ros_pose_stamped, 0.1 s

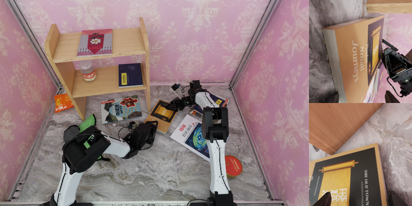R 552 -149 27, 18 82 -55, 79 -45 -41, 67. L 398 -61 34, 78 -47 -43, 38 -19 90, 57. Camera -121 -53 877, 63 0 -78, 0 -100 0
right_pose: {position: {x: 0.5523, y: -0.1490, z: 0.0274}, orientation: {x: -0.803, y: -0.358, z: -0.285, w: 0.382}}
right_gripper: {position: 0.0668}
left_pose: {position: {x: 0.3985, y: -0.0606, z: 0.0343}, orientation: {x: 0.727, y: 0.430, z: 0.255, w: 0.472}}
left_gripper: {position: 0.0571}

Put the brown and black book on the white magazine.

right_pose: {position: {x: 0.5329, y: -0.1292, z: 0.0532}, orientation: {x: -0.796, y: -0.368, z: -0.271, w: 0.397}}
right_gripper: {position: 0.0663}
left_pose: {position: {x: 0.4090, y: -0.0580, z: 0.0234}, orientation: {x: 0.727, y: 0.430, z: 0.254, w: 0.472}}
left_gripper: {position: 0.0575}
